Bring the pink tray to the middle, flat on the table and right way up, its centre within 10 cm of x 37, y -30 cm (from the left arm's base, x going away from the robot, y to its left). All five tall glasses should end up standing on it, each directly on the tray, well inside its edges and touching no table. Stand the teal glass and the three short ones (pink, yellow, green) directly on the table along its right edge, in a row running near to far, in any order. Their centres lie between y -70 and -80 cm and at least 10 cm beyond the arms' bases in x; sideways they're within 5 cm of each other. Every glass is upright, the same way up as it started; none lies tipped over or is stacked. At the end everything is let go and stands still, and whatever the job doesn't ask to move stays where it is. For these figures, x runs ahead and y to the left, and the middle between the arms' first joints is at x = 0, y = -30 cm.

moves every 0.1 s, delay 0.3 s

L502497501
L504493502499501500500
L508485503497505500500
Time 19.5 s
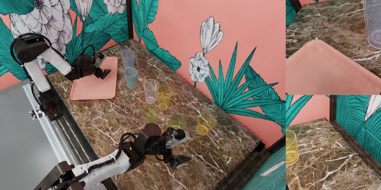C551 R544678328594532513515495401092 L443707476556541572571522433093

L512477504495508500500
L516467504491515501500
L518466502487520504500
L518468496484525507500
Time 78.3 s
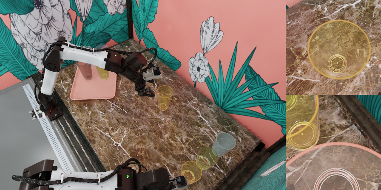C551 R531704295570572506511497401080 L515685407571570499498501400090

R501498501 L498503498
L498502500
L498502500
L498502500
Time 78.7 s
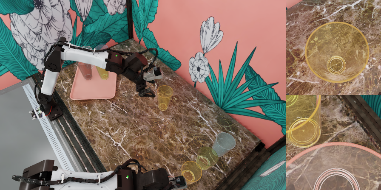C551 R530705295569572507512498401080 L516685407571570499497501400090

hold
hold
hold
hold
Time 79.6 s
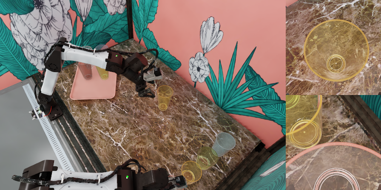C551 R530705296570571508513498401080 L516686406570571498497501400090

R505507500 L533532500
R501506500500500500514 L526523502
R499506500500500501512 L520513502
R498506500500500502510 L512501502
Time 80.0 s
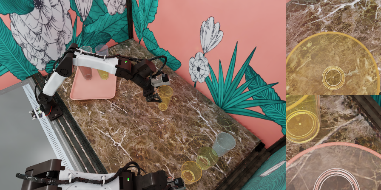C551 R530711296570571508513498401080 L526695405569572498496500400090

R497507500 L507494502500498497500
R494505499500500503500 L505493502
R491502499500500503500 L503495502
R485495498500500503500 L503496503500499498472
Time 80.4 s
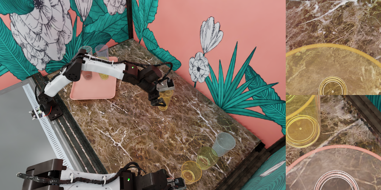C551 R531710296571570508513498401090 L531702405568573498496500400090

R479489497500500504500 L502497502500499499472
R474484496500500505500 L500493503500498499483
R471482497499500506500 L498490504500498499486
R469477497499500507500 L490486506500495499486
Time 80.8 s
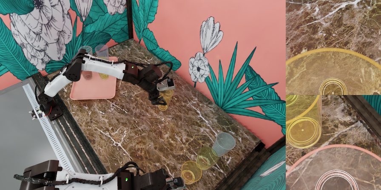C551 R530708296573568508513498401090 L531701405569573498496500400079

R467476498499500508500 L481481509500493499486
R466477515502493510495 L468478513500489499490
R466479533504486511495 L459474516501487499490
R466483557507477514460 L450469520501483497490
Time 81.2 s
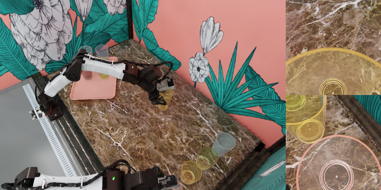C551 R524699295575566509513499401090 L531701405569573498498500400078

R466484571509473515460 L446464523501481495490
R467489581509470517461 L439459527501478493490
R469494584508470518481 L437455530502477491490
R470498585506472518491 L435455531502476489490
